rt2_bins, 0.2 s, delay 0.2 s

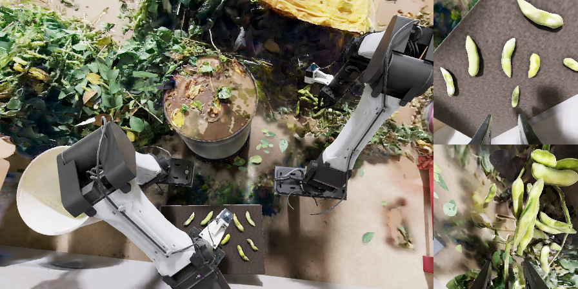R 297 -303 115, -25 16 -95, 73 -61 -30, 35. L -198 64 228, -2 -1 -100, -55 -84 2, 30. Camera -71 5 927, 22 7 -97, 9 -99 -6

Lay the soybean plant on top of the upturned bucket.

0 129 128 128 128 127 127 255 141 130 138 128 129 132 173
